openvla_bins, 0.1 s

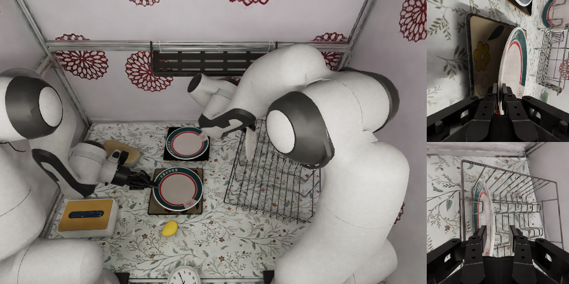R 139 -54 988, 61 39 69, 78 -15 -60, 32. L -234 170 963, 83 36 42, 56 -54 -63, 5. Camera 903, 0 -64 -77

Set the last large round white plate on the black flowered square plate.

129 129 129 128 129 127 74 128 127 127 129 127 129 55
